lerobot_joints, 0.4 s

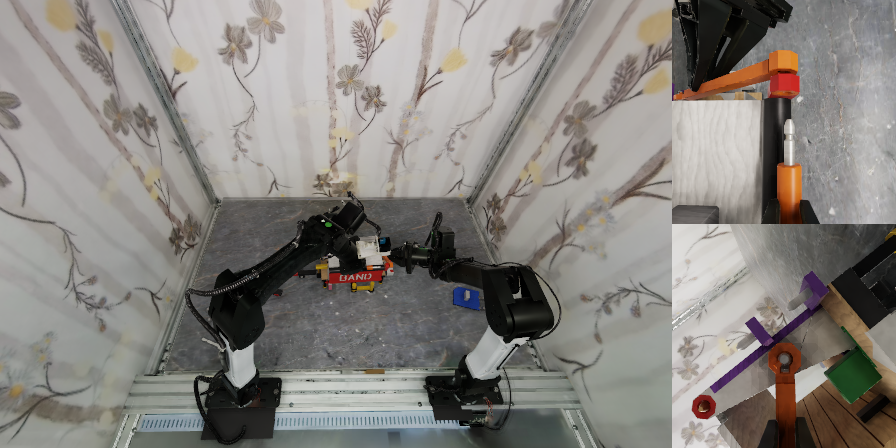R joints 6 101 49 18 -59 93, 379 -120 126, 33 89 -30, -61 -5 -79, 11. L joints -42 106 99 -58 19 40, 291 -29 193, 7 -50 -86, -100 -6 -5, 12. Camera -127 63 893, 64 -2 -77, -1 -100 1
{"right_j1.pos": 6.2, "right_j2.pos": 100.7, "right_j3.pos": 48.5, "right_j4.pos": 17.8, "right_j5.pos": -59.1, "right_j6.pos": 92.8, "right_grip.pos": 11, "left_j1.pos": -41.8, "left_j2.pos": 105.9, "left_j3.pos": 99.1, "left_j4.pos": -58.2, "left_j5.pos": 19.5, "left_j6.pos": 40.0, "left_grip.pos": 13}

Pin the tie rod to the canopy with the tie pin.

{"right_j1.pos": 6.2, "right_j2.pos": 100.7, "right_j3.pos": 48.5, "right_j4.pos": 17.8, "right_j5.pos": -59.1, "right_j6.pos": 92.8, "right_grip.pos": 0, "left_j1.pos": -42.3, "left_j2.pos": 107.1, "left_j3.pos": 101.0, "left_j4.pos": -58.7, "left_j5.pos": 19.2, "left_j6.pos": 39.7, "left_grip.pos": 0}
